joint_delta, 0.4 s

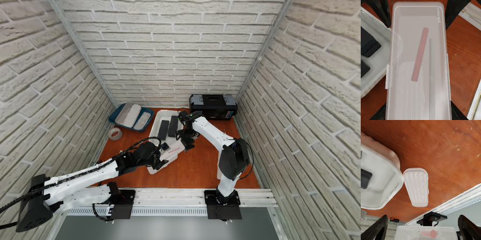R joints 33 104 92 -75 -19 91, 265 -69 158, -16 30 -94, -85 -53 -2, 93. L joints -53 67 41 -21 2 3, 192 37 147, 37 -58 -73, -84 -55 0, 68. Camera -47 -57 800, 63 0 -78, 0 -100 1

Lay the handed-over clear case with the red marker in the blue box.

R326444405452548156501 L702421460406614641476
